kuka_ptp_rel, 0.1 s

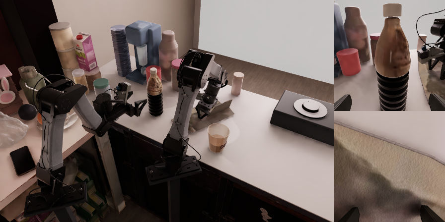R joints -46 117 78 -51 -13 -90, 282 -462 17, 16 15 -98, 69 -73 0, 70. L joints -45 115 41 75 14 0, 323 -155 152, 52 -85 1, -85 -52 -1, 91. Camera -616 -38 837, 75 -20 -63, -28 -96 -2

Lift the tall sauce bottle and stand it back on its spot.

R: GRIP(70.3)
L: PTP_REL {A1 -0.40, A2 2.87, A3 3.66, A4 -0.84, A5 -0.40, A6 0.01}
L: GRIP(92.1)
